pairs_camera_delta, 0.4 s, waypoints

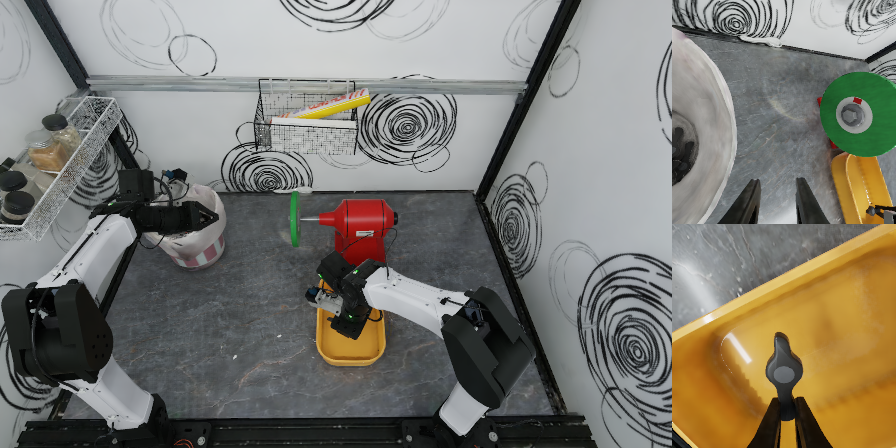R 29 241 848, -10 57 82, 44 -71 55, 12. L -311 -15 872, 53 -3 85, 83 -15 -53, 26. Camera 883, 1 -64 -76

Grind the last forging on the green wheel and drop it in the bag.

R: position x=-38 y=-66 z=+9 rotation rx=+10.0 ry=-10.5 rz=-5.0 grip=-12 | L: position x=+42 y=+22 z=-6 rotation rx=+0.0 ry=+11.9 rz=+0.5 grip=+1
